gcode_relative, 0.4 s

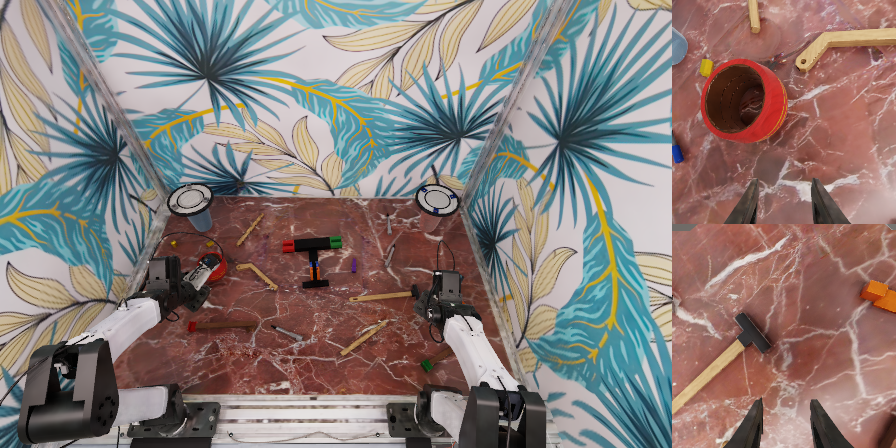R 259 -343 74, 46 -12 -88, -54 -82 -17, 36. L 325 309 75, 59 -9 -80, -52 -81 -29, 37. Camera -110 -60 911, 63 -2 -78, 0 -100 2

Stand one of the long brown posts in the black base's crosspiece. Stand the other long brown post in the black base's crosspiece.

T1 G91 G1 X-40.8 Y-4.5 Z-7.2 A6.7 B12.2 C-7.3 S35.7
T2 G91 G1 X-21.4 Y0.2 Z-5.4 A7.6 B9.4 C-8.4 S36.3
